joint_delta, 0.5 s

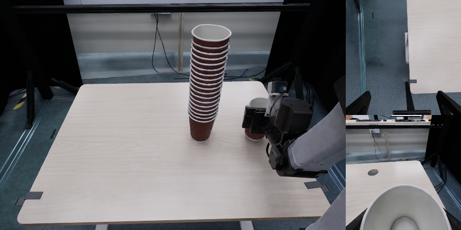R joints -4 95 23 57 0 0, 409 -341 119, 96 -8 -26, -8 -100 0, 90. L joints 12 77 98 -84 6 12, 275 353 317, 45 0 -89, -2 -100 -1, 95. Camera -84 -76 557, 73 1 -68, 0 -100 -1

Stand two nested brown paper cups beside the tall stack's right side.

R499506494503498502505
